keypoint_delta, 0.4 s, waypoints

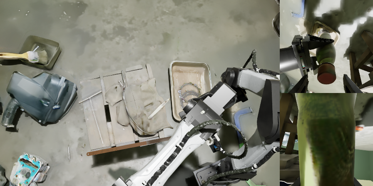R 208 822 155, -73 61 -31, 46 10 -88, 56. L 197 721 138, 21 95 22, -87 29 -40, 60. Camera 1094, 1 96 28, 100 -1 0

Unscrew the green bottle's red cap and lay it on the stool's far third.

R500500500519504464481496536 L502504498496501500504497504
